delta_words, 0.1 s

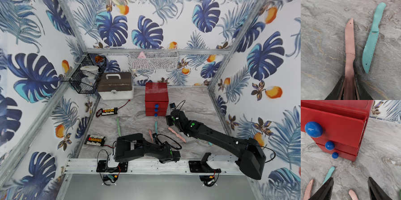R 142 693 423, -24 58 77, 95 -2 31, 57. L 34 849 267, -23 73 65, 95 1 32, 19. Camera 862, 0 77 63, 100 0 0

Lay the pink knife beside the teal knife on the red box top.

R right 45 down 20 near 7 tipnear 1 cw 3 tipright 1 open 1 L left 4 down 9 near 2 tipnear 1 ccw 1 close 19
